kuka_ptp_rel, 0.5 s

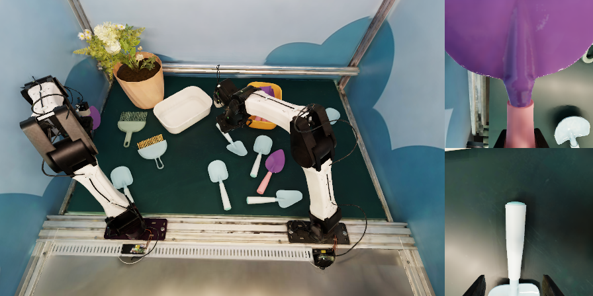R joints 40 122 101 -48 2 6, 390 1 78, 29 18 -94, 54 -84 1, 51. L joints 38 109 94 -75 0 28, 284 517 113, -1 0 -100, 14 -99 0, 22. Camera -189 27 820, 54 -1 -84, 2 -100 2

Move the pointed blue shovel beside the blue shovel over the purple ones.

R: PTP_REL {A1 -0.17, A2 0.08, A3 -0.06, A4 0.09, A5 -0.07, A6 -0.17}
R: GRIP(51.8)
L: GRIP(9.2)
